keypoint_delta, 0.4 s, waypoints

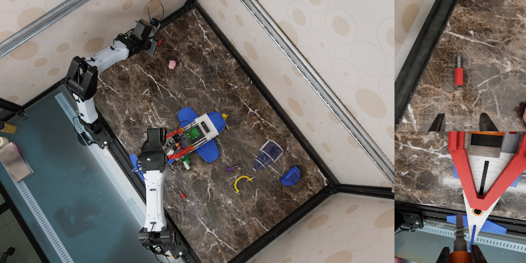R -175 1127 87, -22 96 14, 56 25 -79, 20. L -210 1255 617, 24 86 45, 86 2 -51, 32. Camera 1346, 0 99 15, 100 0 0

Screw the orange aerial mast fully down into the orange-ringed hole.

R472548506511509419488490448 L500500500496499502504500498
